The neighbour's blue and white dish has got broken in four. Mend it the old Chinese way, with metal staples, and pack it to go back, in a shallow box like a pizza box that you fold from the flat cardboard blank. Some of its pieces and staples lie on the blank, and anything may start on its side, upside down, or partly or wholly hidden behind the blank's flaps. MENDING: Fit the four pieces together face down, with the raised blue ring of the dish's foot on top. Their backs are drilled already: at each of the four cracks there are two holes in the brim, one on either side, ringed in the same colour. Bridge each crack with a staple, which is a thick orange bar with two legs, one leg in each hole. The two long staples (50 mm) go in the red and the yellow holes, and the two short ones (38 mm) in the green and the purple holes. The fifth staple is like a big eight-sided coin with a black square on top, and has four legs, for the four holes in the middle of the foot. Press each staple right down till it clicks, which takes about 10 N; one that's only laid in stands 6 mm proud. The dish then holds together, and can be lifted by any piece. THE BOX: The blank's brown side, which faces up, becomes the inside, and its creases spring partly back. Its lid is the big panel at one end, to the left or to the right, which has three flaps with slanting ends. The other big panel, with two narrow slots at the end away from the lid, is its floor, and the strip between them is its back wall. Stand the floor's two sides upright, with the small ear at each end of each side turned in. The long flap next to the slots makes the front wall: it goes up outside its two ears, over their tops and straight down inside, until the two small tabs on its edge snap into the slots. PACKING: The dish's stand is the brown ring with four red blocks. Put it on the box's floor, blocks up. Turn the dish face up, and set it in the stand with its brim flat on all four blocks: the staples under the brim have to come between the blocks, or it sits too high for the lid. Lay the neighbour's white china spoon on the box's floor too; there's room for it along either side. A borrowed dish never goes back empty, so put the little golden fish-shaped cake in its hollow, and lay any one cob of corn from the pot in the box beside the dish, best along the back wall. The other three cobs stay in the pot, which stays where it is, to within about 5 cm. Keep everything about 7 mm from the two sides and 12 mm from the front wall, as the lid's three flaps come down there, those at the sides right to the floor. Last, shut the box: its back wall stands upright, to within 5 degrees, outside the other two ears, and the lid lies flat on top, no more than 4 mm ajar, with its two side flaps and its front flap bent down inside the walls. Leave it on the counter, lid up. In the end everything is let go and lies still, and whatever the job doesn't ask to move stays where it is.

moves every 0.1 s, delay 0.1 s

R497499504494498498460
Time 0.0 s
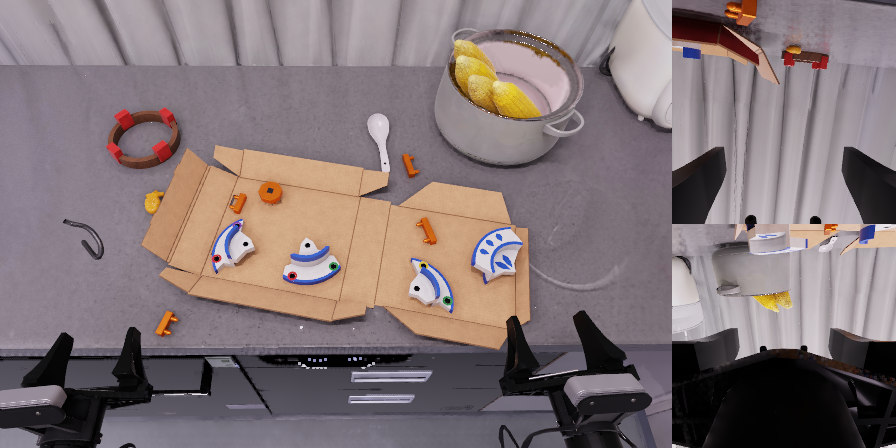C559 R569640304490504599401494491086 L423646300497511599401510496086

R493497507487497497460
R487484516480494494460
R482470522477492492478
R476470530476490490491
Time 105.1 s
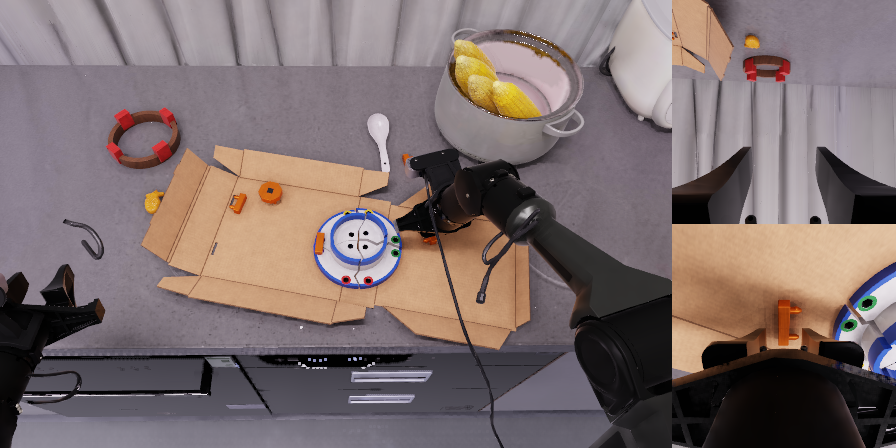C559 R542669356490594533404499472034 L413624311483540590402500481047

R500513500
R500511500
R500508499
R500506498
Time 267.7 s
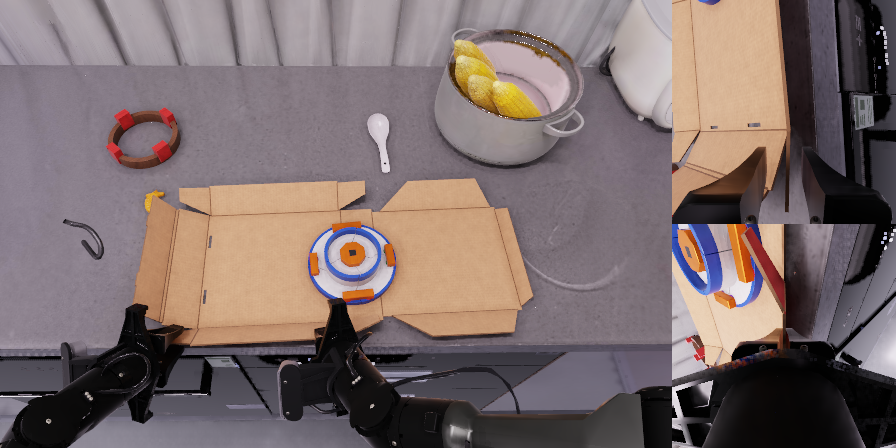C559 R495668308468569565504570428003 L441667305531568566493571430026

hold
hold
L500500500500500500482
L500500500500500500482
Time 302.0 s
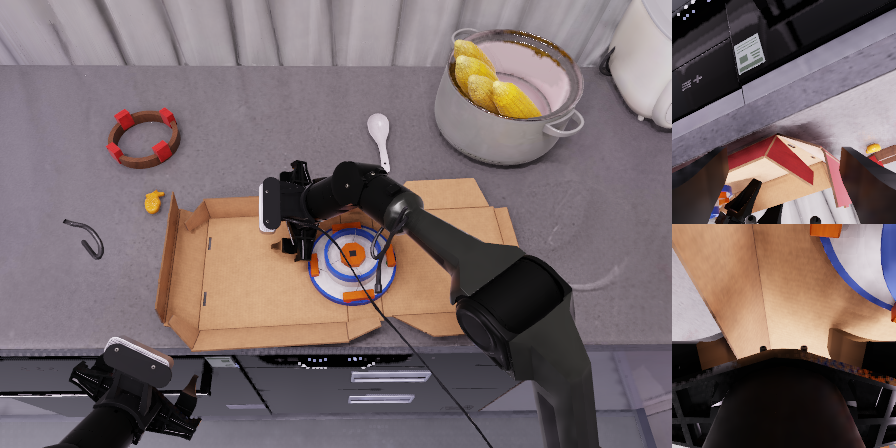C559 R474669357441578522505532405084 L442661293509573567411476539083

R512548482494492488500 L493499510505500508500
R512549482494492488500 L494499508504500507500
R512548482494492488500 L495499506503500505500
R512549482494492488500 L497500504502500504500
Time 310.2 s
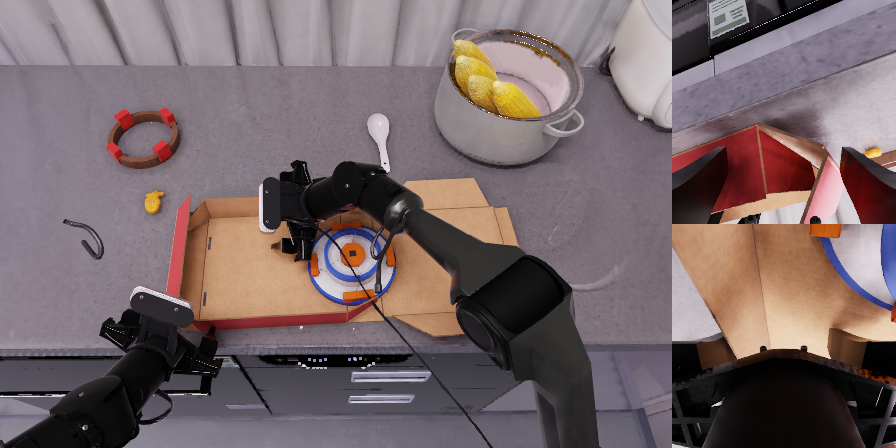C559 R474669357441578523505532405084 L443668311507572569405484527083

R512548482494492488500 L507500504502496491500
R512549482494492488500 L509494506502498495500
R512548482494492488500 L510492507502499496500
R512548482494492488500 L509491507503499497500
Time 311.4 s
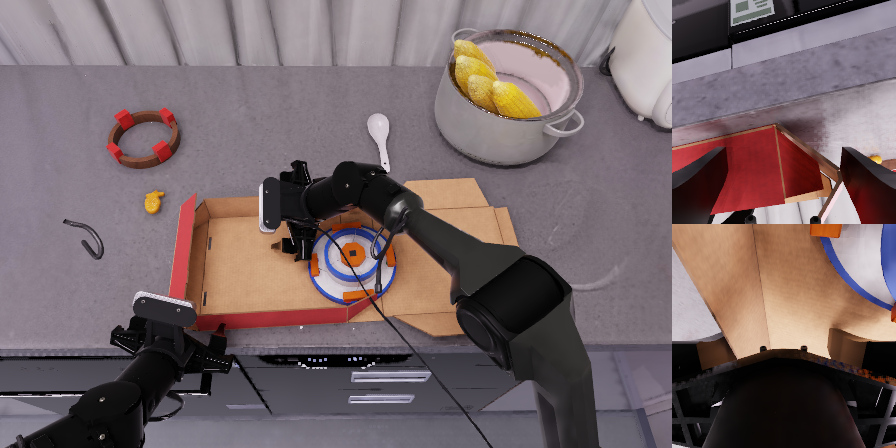C559 R475669357441578523505532405084 L447668312507570571403487522083

R512548482494492488500 L503500500
R512549482494492488500 L503499500
R511549482494492488500 L503499500
R511548482494492488500 L503500500
R512549482494492488500 L503500500
R511549482494492488500 L509492503501501501500
R512548482494492488500 L515485506502501501500
R512548482494492488500 L519485505502501503500
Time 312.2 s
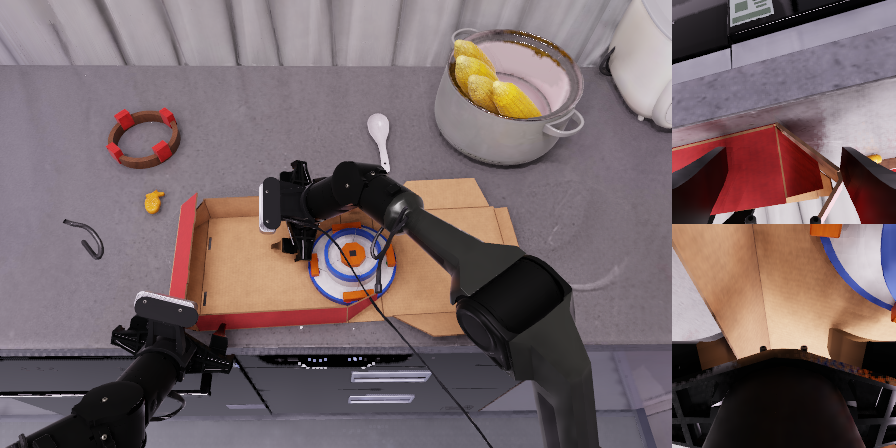C559 R475669357441578523505532405084 L447667312506570571403486522083

R512549482494492488500 L520487504502502504500
R511549482494492488500 L514490502502501504500
R511548482494492488500 L509493502501500504500
R511548482494492488500 L505496501501499503500
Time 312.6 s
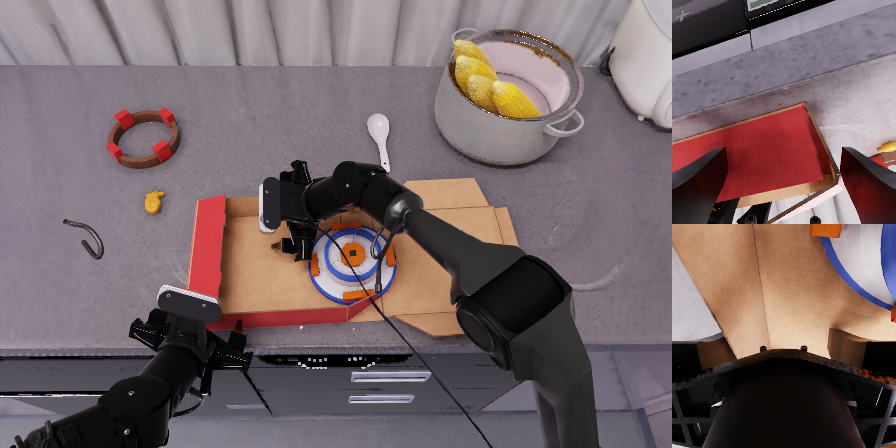C559 R475669357441578523505532405084 L455665312506570571405482525083

R512549482494492488500 L504496501501498503500
R511548482494492488500 L501496502501498503500
R511549482494492488500 L500498501501498503500
R511549482494492488500 L499501500500499503500
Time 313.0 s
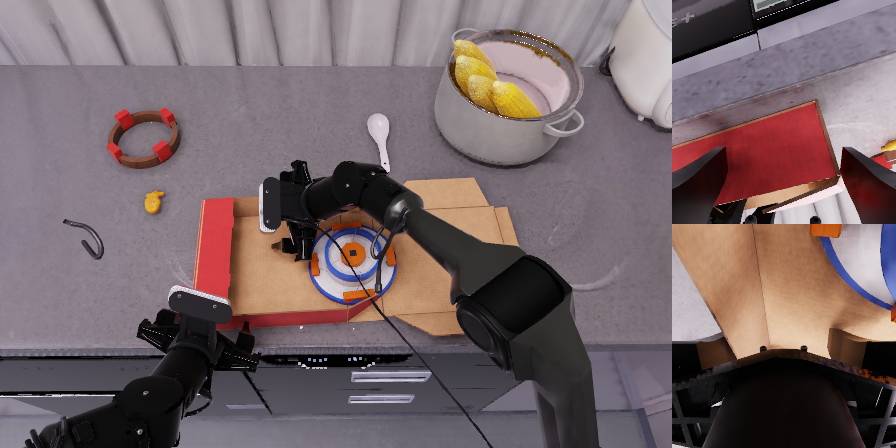C559 R475669358441578523506532405084 L456666312503571570405480524084

R511549482494492488500 L499502499
R511549482494492488500
R511548482494492488500 L498500500
R511548482494492488500 L498500500
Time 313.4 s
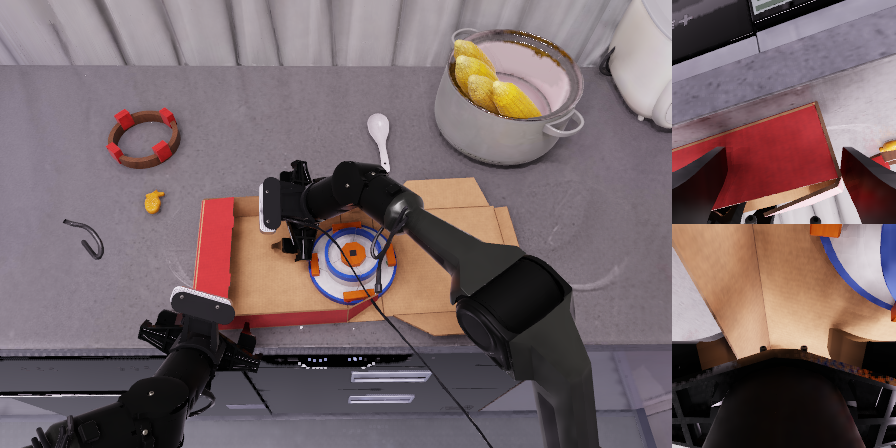C559 R475669358441578523506532405084 L456666312502571570405479523084

R511549482494492488500 L498500500
R511549482494492488500 L498500501
R511548482494492488500 L498499501
R511548482494492488500 L498499501
R511548482494492488500 L498499500
R510542483495493490500 L498499500
R508536485495494492500 L498499500
R505526488497495494500
R503516491498496496500 L499500499
R501507494499498499500
R498497497500500501500
R501488497
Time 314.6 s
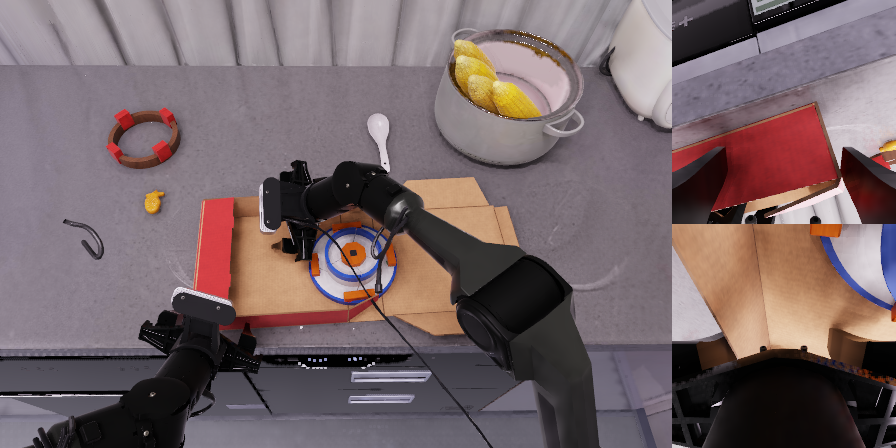C559 R475669357441577522506532405084 L456666312501571570405479524084

R504481498
R505476498500499501500 L498499501
R505474499 L498500501
R505481501 L498500501
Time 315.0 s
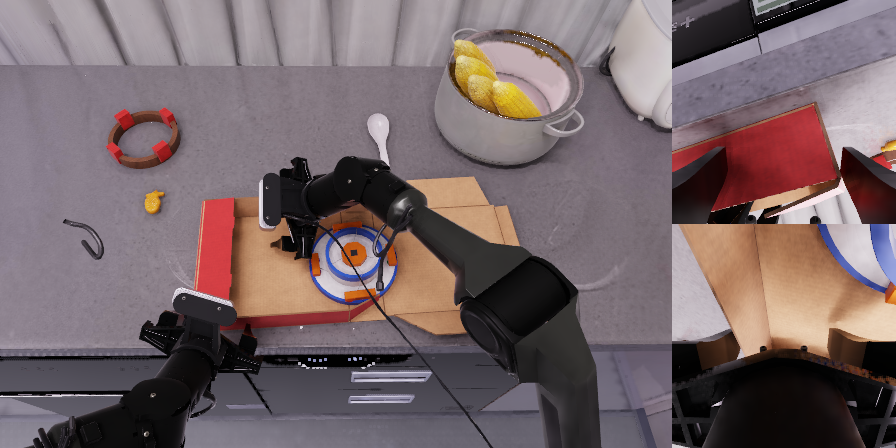C559 R475665356440577521505530405084 L456666312502571570405479524084

R505485502 L498500500
R506488501 L498500500
R506488501 L498500500
R506487502 L498500500
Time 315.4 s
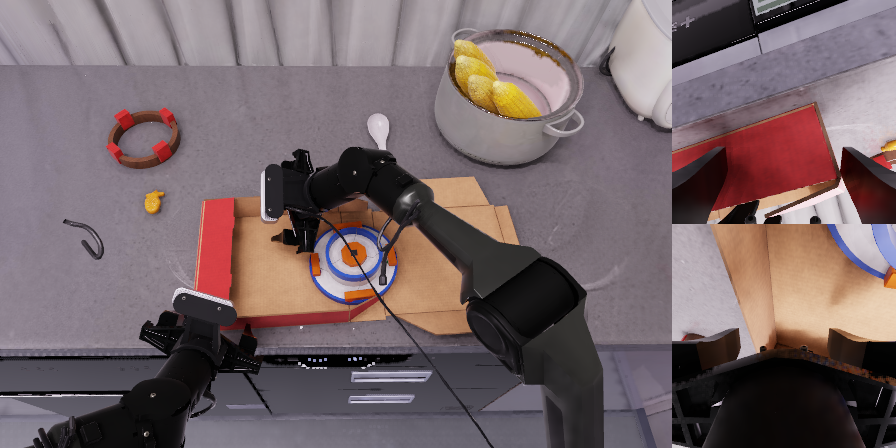C559 R476660357439577521505530405084 L456666312502571570405479524084

R505487502 L498500500
R505487502
R505488502
R504491501
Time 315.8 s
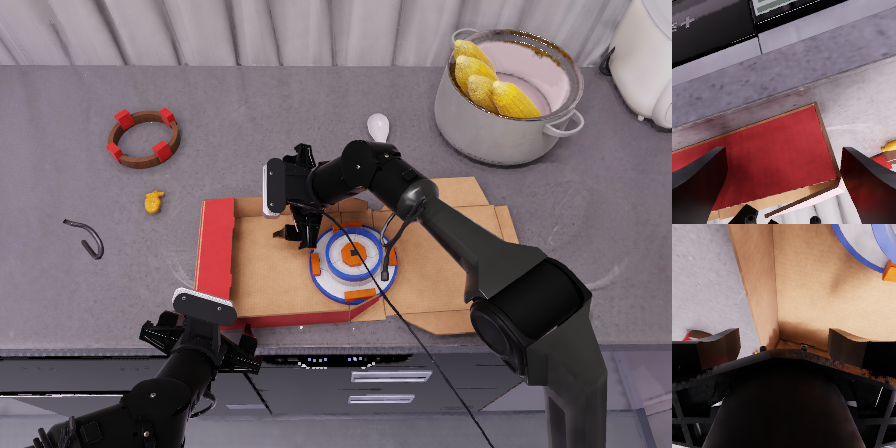C559 R477657357439577521506530405084 L456666312502571570405479524084

R504494501
R503496501
R503497502
R503497502
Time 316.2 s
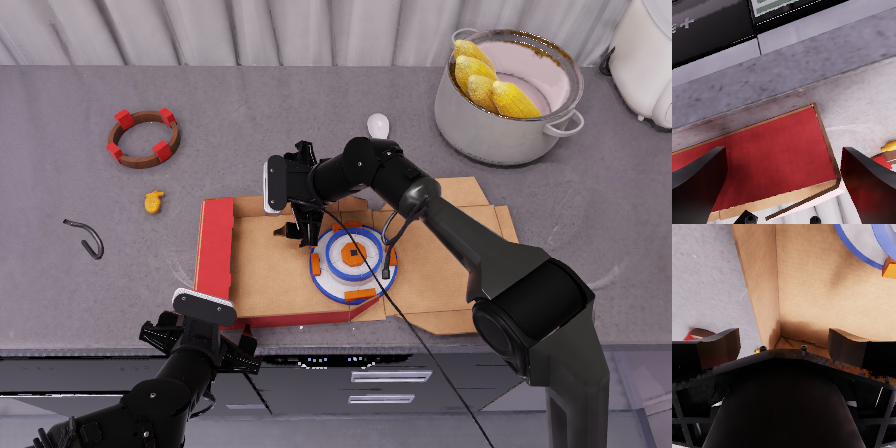C559 R477656357439577521505531405084 L456666312502571570405478524084

R502497501
R502497501
R501497501
hold
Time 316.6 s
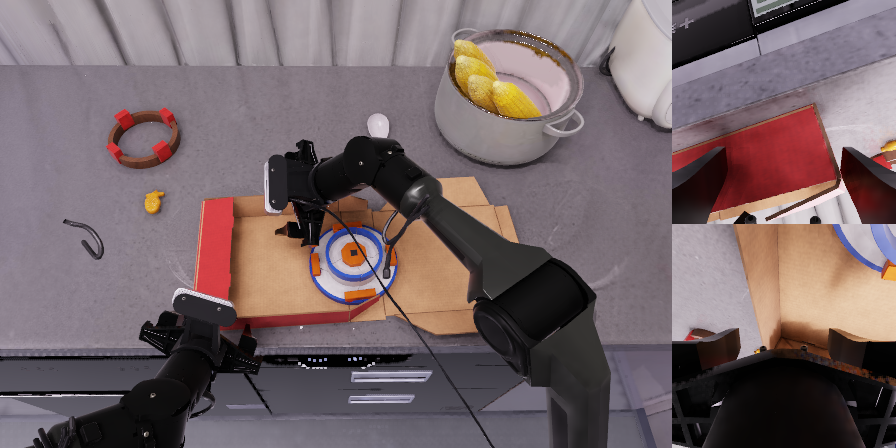C559 R478656357440577522506531405084 L456666312502571570405478524084

hold
hold
hold
R496499499494509502460
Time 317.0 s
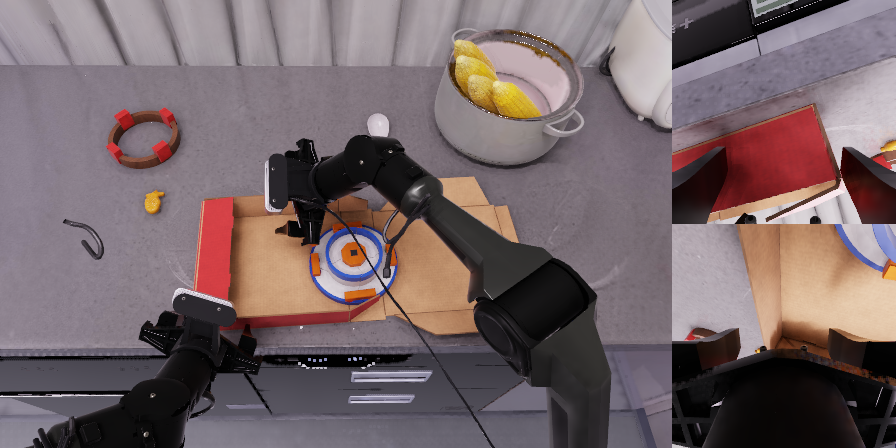C559 R478655357440577522506531405084 L456666312502571570405478524084

R493497498488518505460
R487495496479531509460
R482494494473539512460
R478493492470543515462
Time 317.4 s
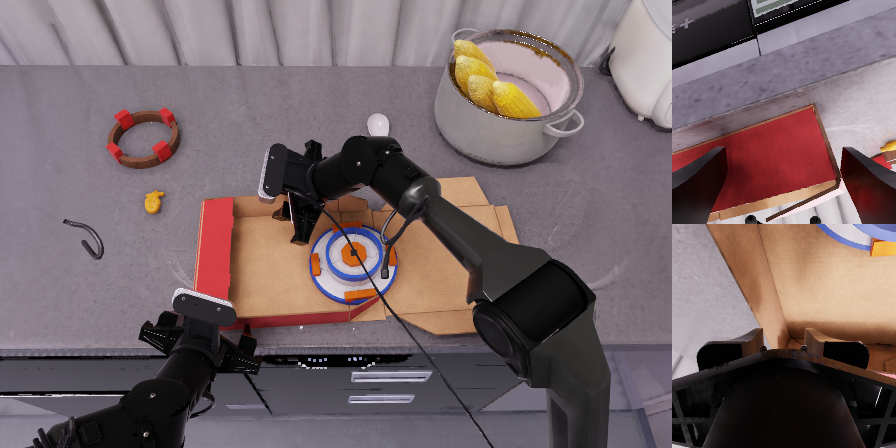C559 R477655357442578523483516403031 L456666312502571570405478524084

R477492492469545516478
R478492493470545517500
R478491494470546518500
R477491494471545519500
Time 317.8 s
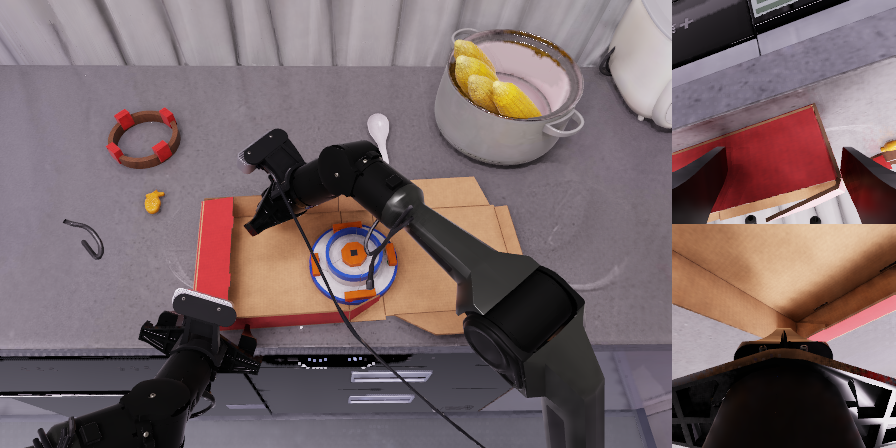C559 R471653353443578525433474431000 L456666312502571570405478524084

R477490495472544520500
R478489495474541520500
R479489496476539519500
R480489497480534517500
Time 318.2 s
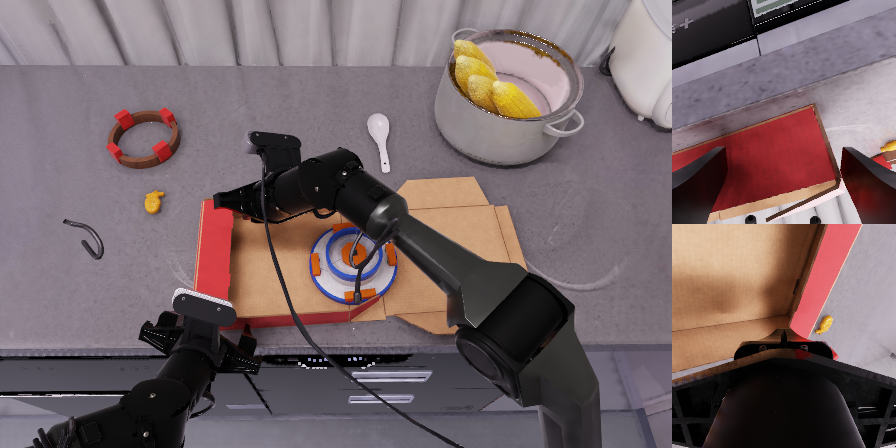C559 R465651350443577528418445483000 L456666312502571570405478524084

R481487498483530516500
R483489499486525514500
R485490500489522513500
R487492501492517511500
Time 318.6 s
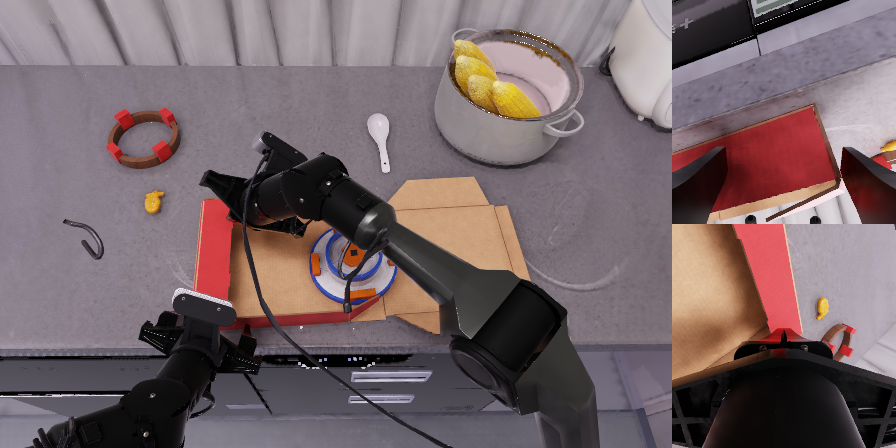C559 R461649347442576530426435519000 L456666312502571570405478524084

R489493502495514509500
R488490504499509507500
R488487507502506506500
R483494512505503505500
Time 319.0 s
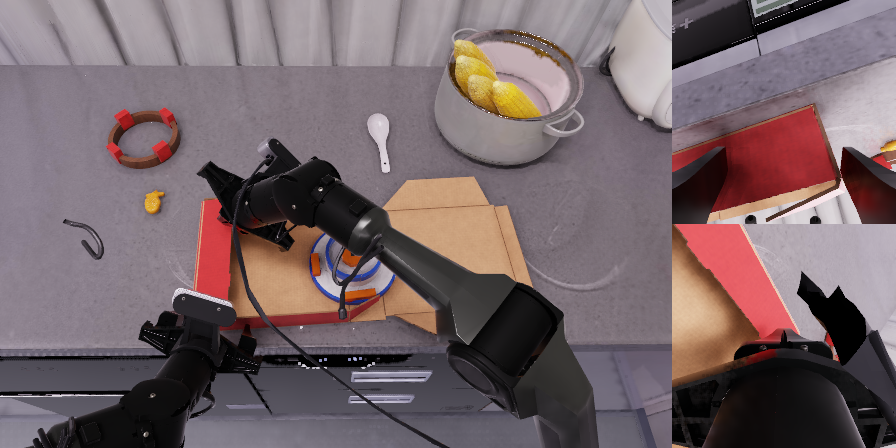C559 R458647346440574531436433538000 L456666312502571570405478524084

R479503515506501503500
R482516512505500500500
R487523509504499498500
R493519506504499499500
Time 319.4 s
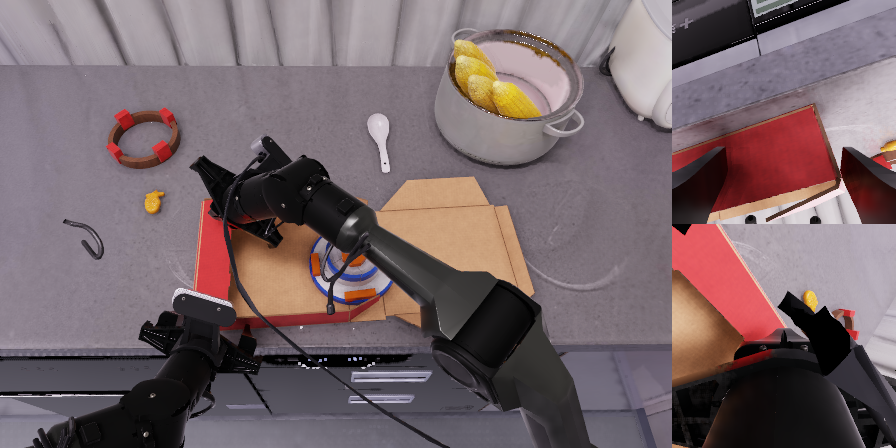C559 R454651349440573532438432540000 L456666312502571570405478524084

R496512505505499500500
R498509505506499500500
R500511504505499500500
R501514504505499500500
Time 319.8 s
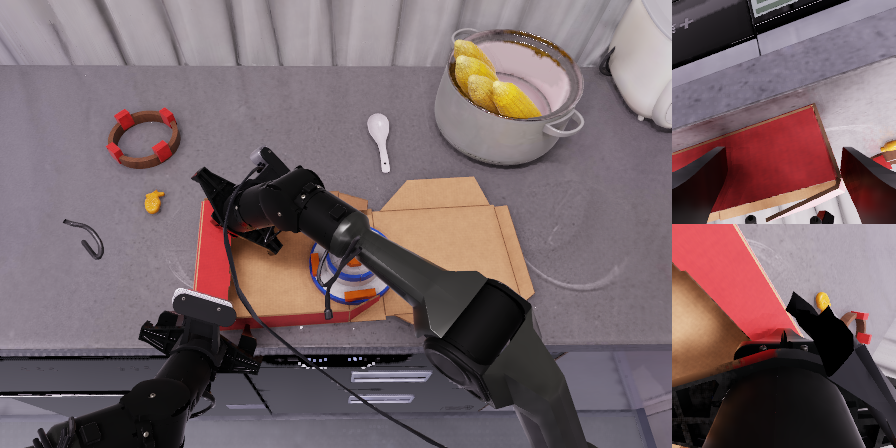C559 R454656349441574532437433540000 L456666312502571570405478524084

R502516504506499501500
R501518505506499501500
R500522505505499500500
R495522505504499500500
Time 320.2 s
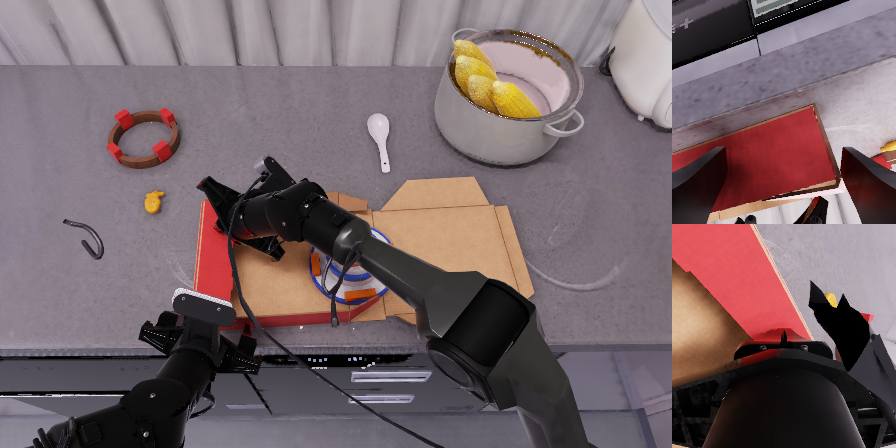C559 R454660349440573533439431539000 L456666312502571570405478524084

R492522505504499499500
R493522504504499499500
R494520502504499498500
R496514501504499498500
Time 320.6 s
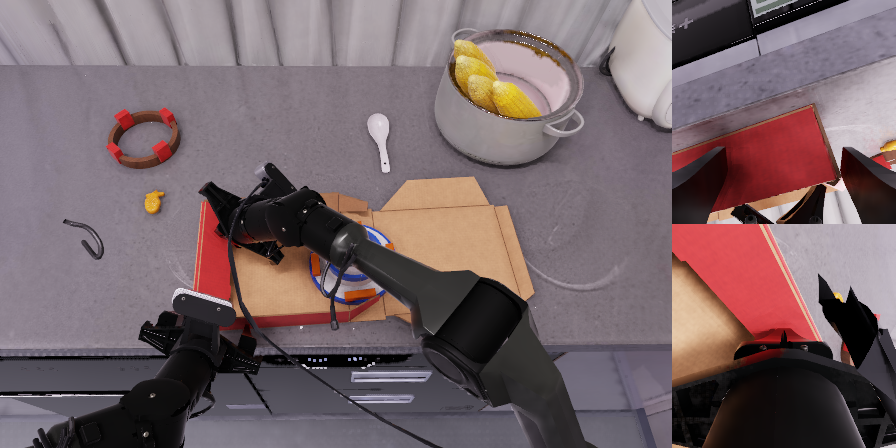C559 R454664350439572533440431539000 L456666312501571570405478524084

R497511501503498498500
R497510501503498498500
R497510500503498498500
R497509500504498498500
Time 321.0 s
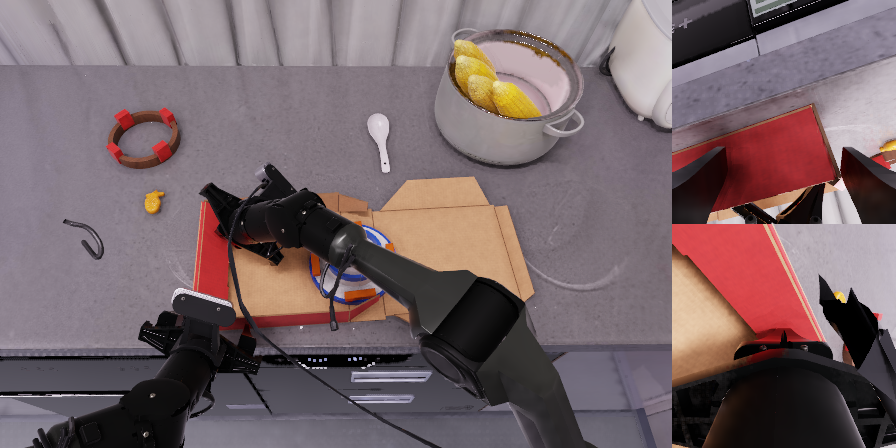C559 R453665350439572534440431539000 L456666312501571570405478524084

R497507500504498498500
R498506500503498499500
R499505500503499499500
R499504500
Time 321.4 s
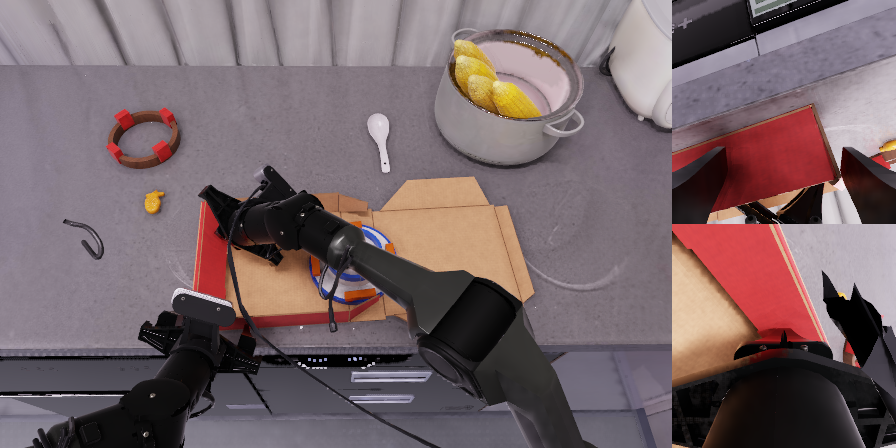C559 R453666351439572535439430537000 L456666312501571570405478524084

R499503499
R500502499
R500502499
R500501499
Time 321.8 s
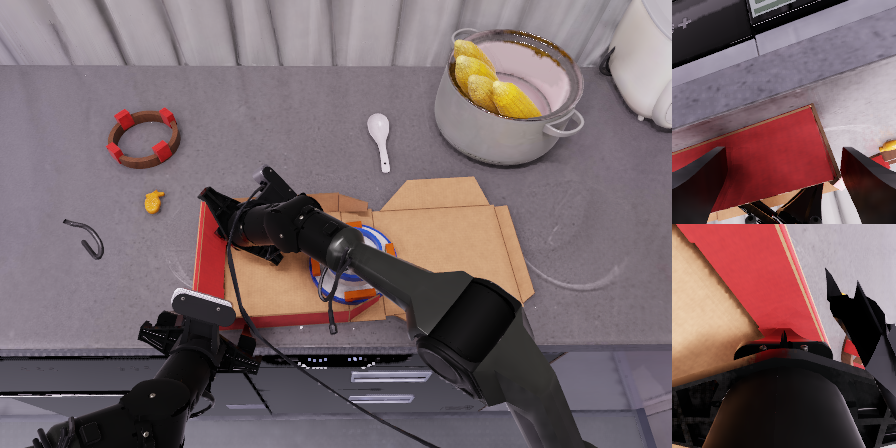C559 R453667351439571536438430536000 L456666312501571570405478524084

R500501499
hold
L498496495500500500470
L495493490500500500470
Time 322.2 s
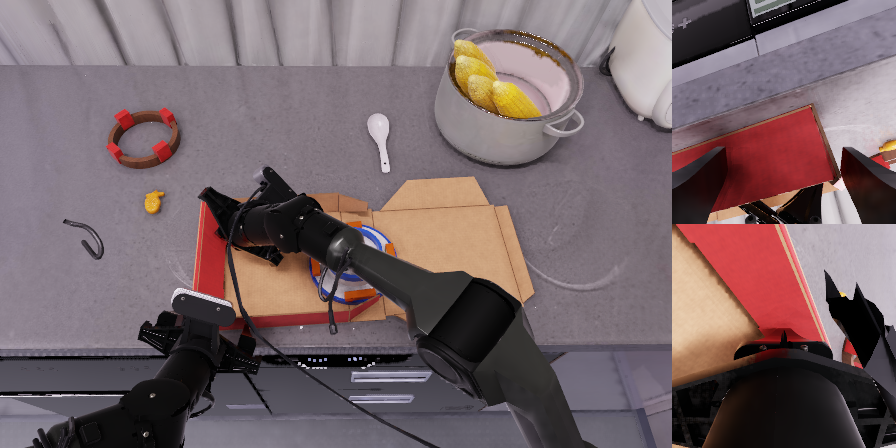C559 R453667351440571535438430536000 L455666312501571571405478523078

L496484485500500500483
R499496500 L499477483
R500495501 L504467485500501500500
R500495501 L507460487500500499500
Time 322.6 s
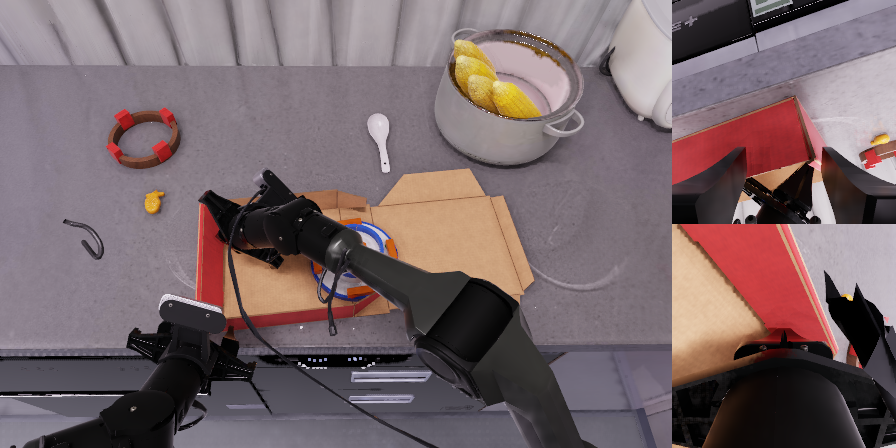C559 R453669350440572535438431537000 L455660308502570571405480523055

R500496501 L509458504497495494500
R500496501 L510458520494491489500
R500496500 L502476532491488489500
R500496500 L494496537489488491500
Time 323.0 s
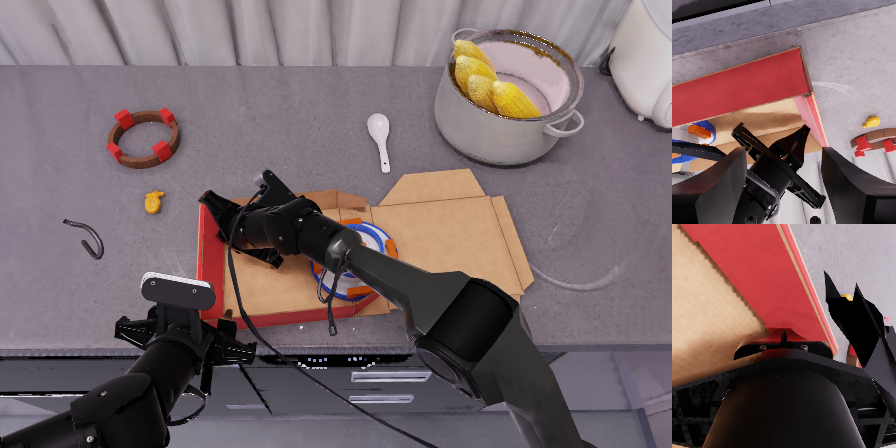C559 R453669350440572535438431537000 L456645309503572569402490514055

R500496501 L495508529491492495500
R500497500 L494515527492494495500
R500497500 L491518527492494494500
R500497500 L495513522494496495500
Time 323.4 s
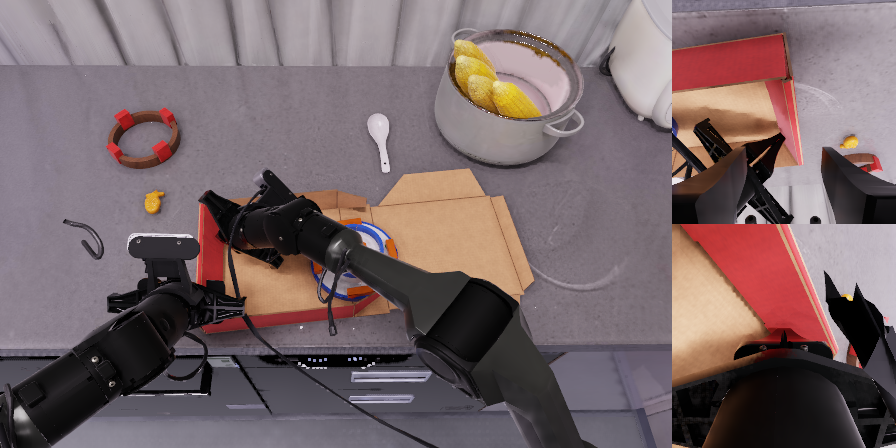C559 R453669350440572535438431537000 L450648318496580559400494500055

R500498500 L497512519496498495500
R500498501 L497511518497498494500
L499512516498498494500
L503512512500500495500
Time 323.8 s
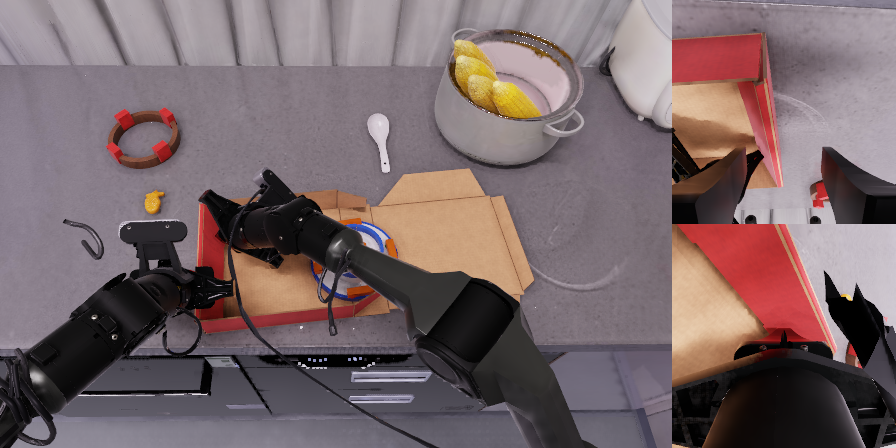C559 R453668350440572535438431537000 L445654322493585552400496493055

L507514509502501495500
L509517507502502496500
L509515506502502496500
L508513506502502496500
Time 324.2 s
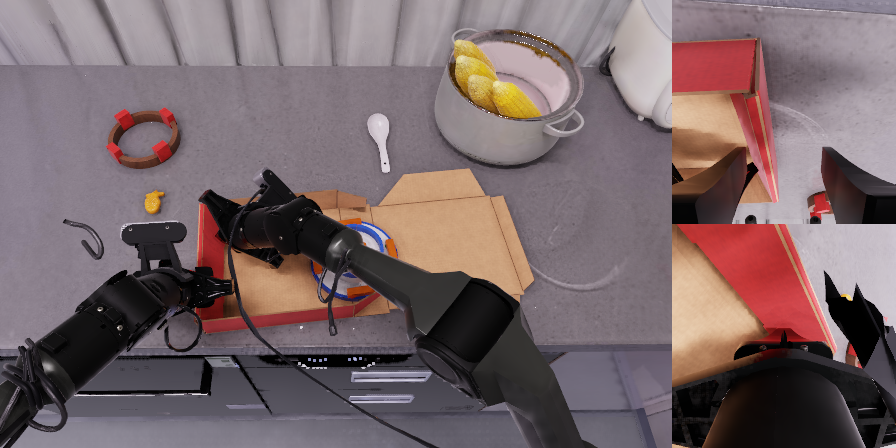C559 R453668350440572535438431537000 L444659324493586551400497492055

L508511506502502496500
L508511506502502496500
L509510505502501497500
L508507505503501497500
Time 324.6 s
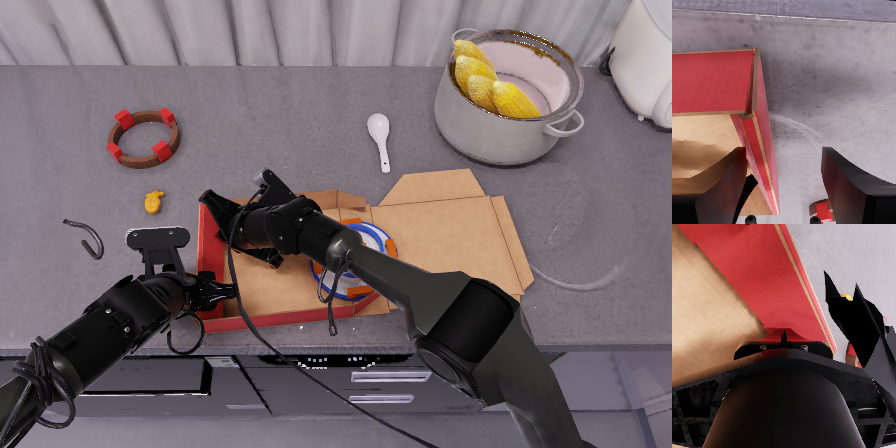C559 R453668350440572535438431537000 L444662324494586551400497492055

L508508504502501497500
L508510503501502497500
L508512502501502497500
L507511501500502497500
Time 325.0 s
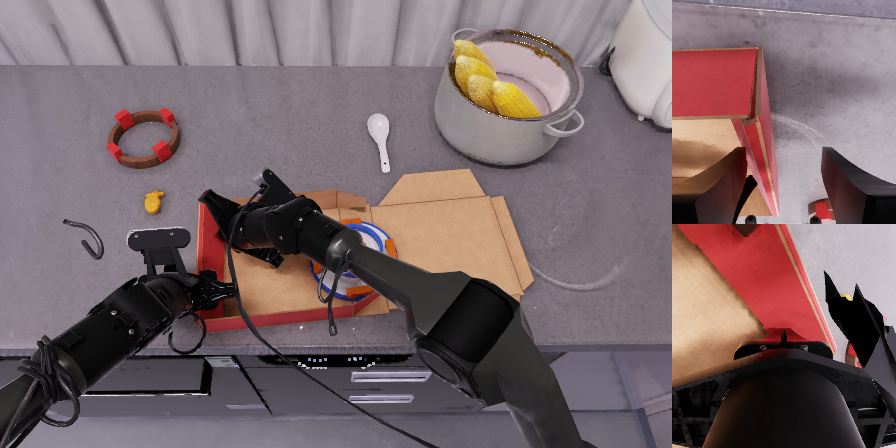C559 R453668350440572535438431537000 L444663325494585552400499491055

L506509501
L505507500
L505506500
L505506500
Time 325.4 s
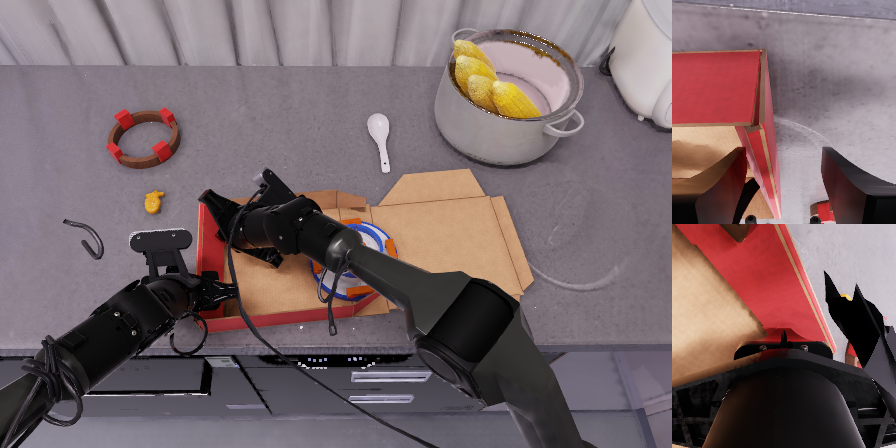C559 R453668350440572535438431537000 L445664325495585553400499492055

L505506500
L505505500
L503503500
L502501500
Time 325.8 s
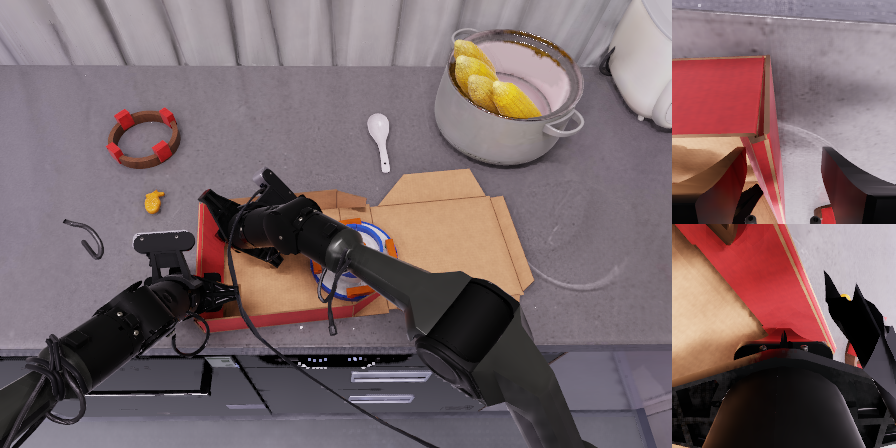C559 R453668350440572535438431537000 L446665325496585552400500493055

hold
hold
hold
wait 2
L502503500501500500463
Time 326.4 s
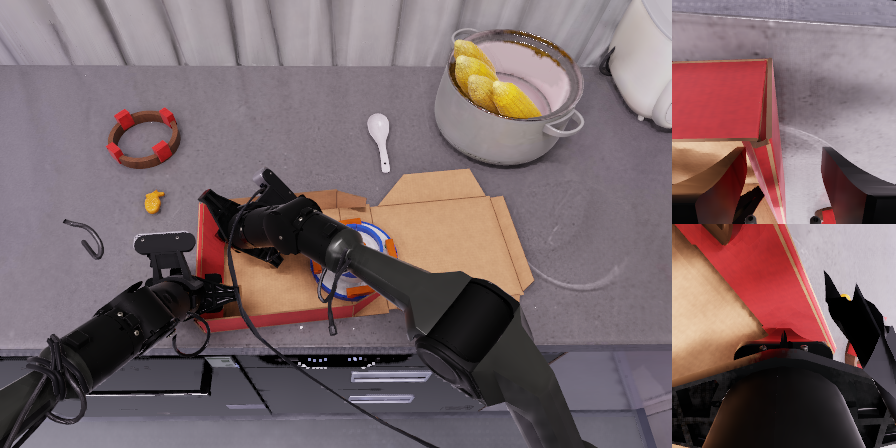C559 R453668350440572535438431537000 L446666325497585552400501493055

L504507500501501500463
R503498500 L503511499500500501477
R506497500 L502514498
R509491499 L502511498
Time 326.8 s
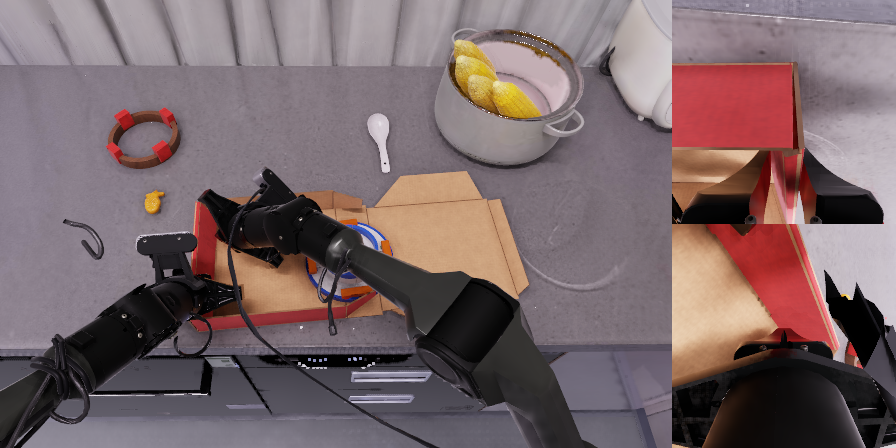C559 R453668350440572535438430536000 L447667326498584554400502493019

R512488497 L502508498
R513488497 L502504498
R513491498 L502504498
R512494499 L502504498
